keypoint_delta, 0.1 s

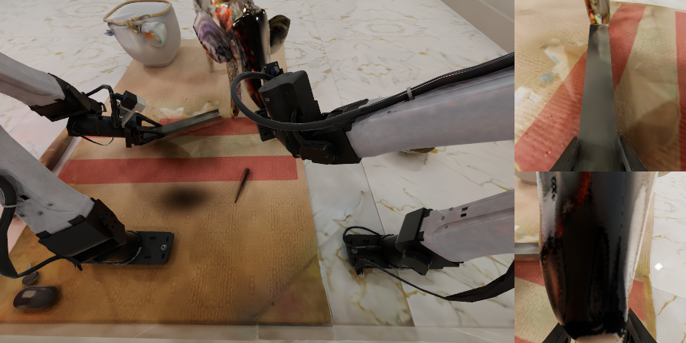R 29 321 350, -23 47 85, 95 -9 31, 46. L -318 414 377, 80 50 33, 39 -1 -92, 35. Camera 454, -1 88 48, 100 1 0

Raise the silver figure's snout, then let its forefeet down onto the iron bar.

R498478503538481520453491492 L503507502486505526513505463
